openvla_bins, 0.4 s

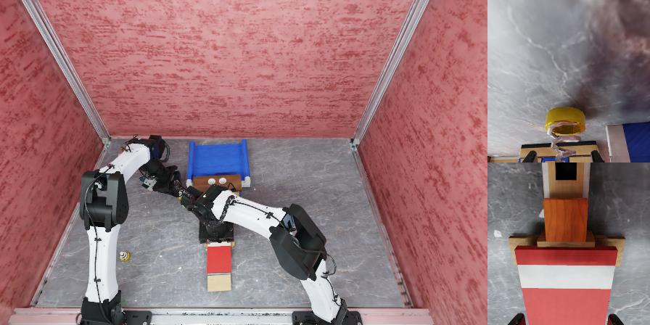R -82 250 859, 0 63 77, 100 -5 4, 55. L -250 109 1015, 42 64 64, 17 -75 63, 36. Camera 893, 0 -64 -77

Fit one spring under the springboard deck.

128 128 128 128 128 128 150 128 128 129 127 128 128 84
